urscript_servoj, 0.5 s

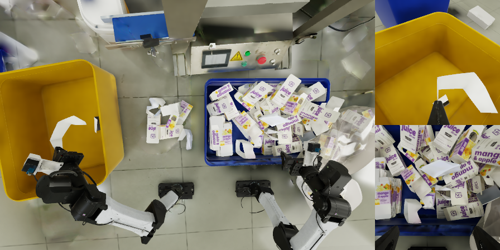R joints -13 77 97 -85 -6 -12, 271 -264 314, 45 1 -89, 1 -100 0, 95. L joints 52 110 132 -57 2 -7, 321 624 383, 53 62 -58, 81 -57 13, 1. Camera 476 221 1063, -11 -6 -99, 0 -100 6
servoj([-0.2265, 1.3411, 1.7011, -1.4805, -0.1015, -0.2078]) # right
rq_move(0) # right
servoj([0.9068, 1.9260, 2.2994, -0.9969, 0.0395, -0.1306]) # left
rq_move(253) # left

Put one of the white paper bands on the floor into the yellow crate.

servoj([0.9289, 1.9667, 2.3318, -0.9405, 0.0087, -0.1654]) # left
rq_move(147) # left
